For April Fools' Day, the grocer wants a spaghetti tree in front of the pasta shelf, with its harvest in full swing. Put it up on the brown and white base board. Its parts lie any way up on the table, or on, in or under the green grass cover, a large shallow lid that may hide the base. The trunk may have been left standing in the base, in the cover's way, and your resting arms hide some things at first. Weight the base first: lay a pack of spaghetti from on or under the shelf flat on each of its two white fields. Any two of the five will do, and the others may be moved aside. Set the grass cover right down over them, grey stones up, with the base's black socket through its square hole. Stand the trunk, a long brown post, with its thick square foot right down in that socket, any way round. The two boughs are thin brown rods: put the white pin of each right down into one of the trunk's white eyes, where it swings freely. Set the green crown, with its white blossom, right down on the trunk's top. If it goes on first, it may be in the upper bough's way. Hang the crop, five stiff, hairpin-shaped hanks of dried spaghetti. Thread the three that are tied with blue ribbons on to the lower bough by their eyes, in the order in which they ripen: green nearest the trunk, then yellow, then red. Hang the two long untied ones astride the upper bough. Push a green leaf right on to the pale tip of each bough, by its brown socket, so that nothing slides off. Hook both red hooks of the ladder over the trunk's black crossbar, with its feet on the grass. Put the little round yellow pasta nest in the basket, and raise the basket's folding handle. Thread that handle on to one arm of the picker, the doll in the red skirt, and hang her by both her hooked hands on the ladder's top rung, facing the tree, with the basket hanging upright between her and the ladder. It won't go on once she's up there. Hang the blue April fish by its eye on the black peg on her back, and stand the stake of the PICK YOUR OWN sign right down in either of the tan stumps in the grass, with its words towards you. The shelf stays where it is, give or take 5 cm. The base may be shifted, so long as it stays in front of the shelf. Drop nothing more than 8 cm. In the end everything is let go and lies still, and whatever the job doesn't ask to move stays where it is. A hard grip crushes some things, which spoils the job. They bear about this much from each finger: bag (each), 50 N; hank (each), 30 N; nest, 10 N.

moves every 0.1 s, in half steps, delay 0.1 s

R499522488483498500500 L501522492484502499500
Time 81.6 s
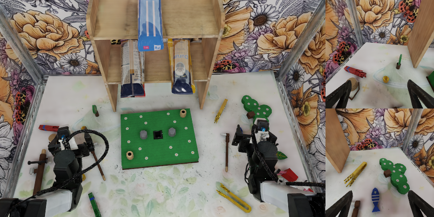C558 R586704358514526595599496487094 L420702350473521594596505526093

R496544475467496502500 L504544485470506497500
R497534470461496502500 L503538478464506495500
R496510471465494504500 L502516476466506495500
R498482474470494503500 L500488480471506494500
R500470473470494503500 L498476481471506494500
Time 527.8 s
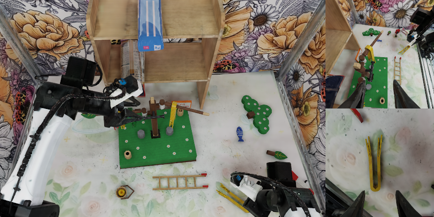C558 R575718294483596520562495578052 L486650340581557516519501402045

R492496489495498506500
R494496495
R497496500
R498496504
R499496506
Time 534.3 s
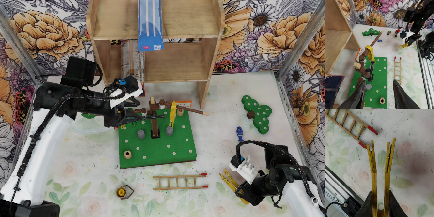C558 R567714301461591509576527560026 L486650340581557516519501402045

R469444548481542544500
R472444549478542544500
R470442550481542544500
R472442553481544544500
R474442555484544545500
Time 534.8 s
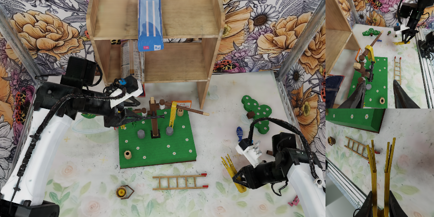C558 R563706310444582511579549537026 L486650340581557516519501402045

R474442559482544546500
R476440561482544546500
R478438564484544545500
R479438566485542546500
R480436567486542545500
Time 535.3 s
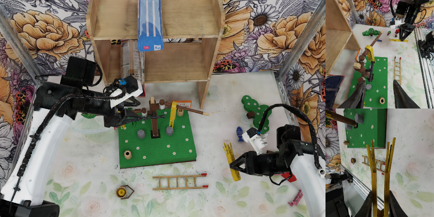C558 R560698318432571518573568509026 L486650340581557516519501402045

R482436569485542546500
R483434570486542545500
R484432572488542547500
R485430574489540546500
R485428574489540546500
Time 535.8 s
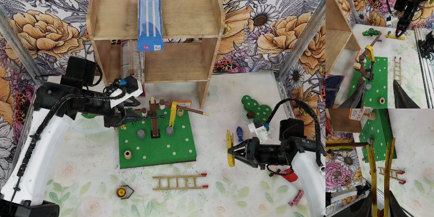C558 R558691328424558529555582483026 L486650340581557516519501402045

R483428568491538544500
R485426564492536543500
R485428556494536542500
R488428557496536538500
R488428557496536538500
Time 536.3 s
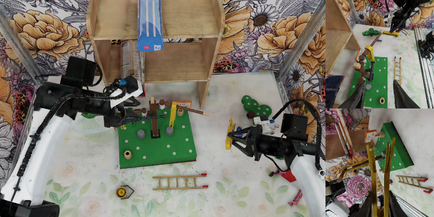C558 R557684338422545544530588462025 L486650340581557516519501402045

R488426557496536538500
R492428559496540538500
R494428559496542538500
R497430560501542534500
R497428560503542530500
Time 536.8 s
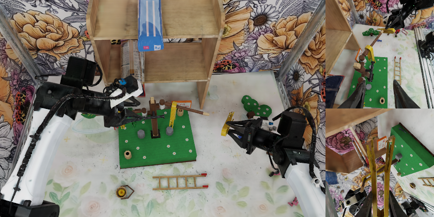C558 R554678345425535556501586448025 L486650340581557516519501402045

R488434551508536524500
R483440540512528516500
R484448532516520511500
R488452524518514507500
R490456517518510504500
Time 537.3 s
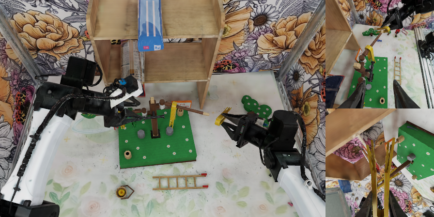C558 R550675350431531566484582445025 L486650340581557516519501402045

R488460511517504502500
R487460510518502501500
R486460508518500501500
R486460508518500501500
R492460509518502501500
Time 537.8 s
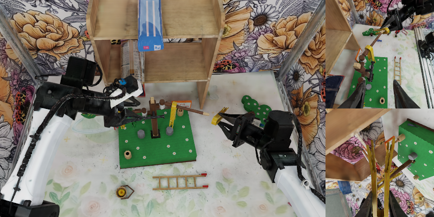C558 R547675350431531566483581444025 L486650340581557516519501402045

R497460512518504501500
R500460513518504501500
R501460512520502503500
R500460510521502502500
R500460510521502502500
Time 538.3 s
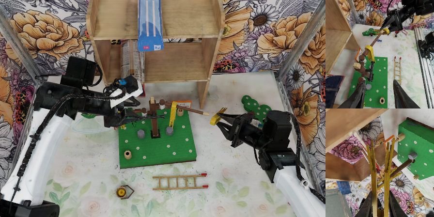C558 R546675350431531566483581444025 L486650340581557516519501402045

R500462510518502501500
R499468508516502501500
R499478506510500500500
R500486503
R501494502
